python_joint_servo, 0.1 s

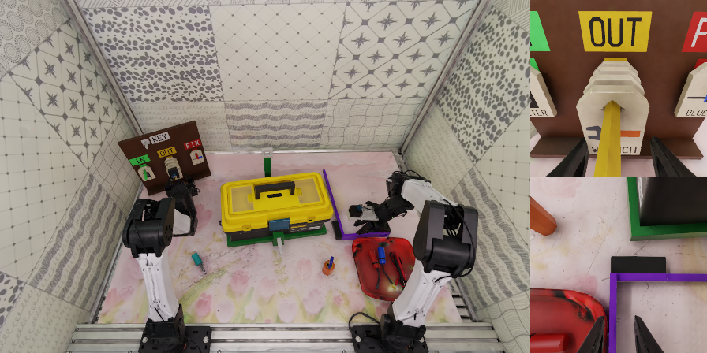R joints -11 111 77 -68 -31 -109, 321 -279 65, -6 54 -84, 100 8 -2, 28. L joints 2 124 52 67 -22 -1, 526 383 95, 91 40 -11, 41 -91 0, 57. Camera -107 29 895, 62 2 -78, 0 -100 -2
right.servo_j([-0.198, 1.932, 1.352, -1.178, -0.539, -1.910])
right.gripper.move(0.028)
left.servo_j([0.030, 2.172, 0.910, 1.162, -0.382, -0.022])
left.gripper.move(0.057)

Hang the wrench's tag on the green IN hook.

left.servo_j([0.039, 2.171, 0.911, 1.157, -0.369, -0.023])
left.gripper.move(0.058)
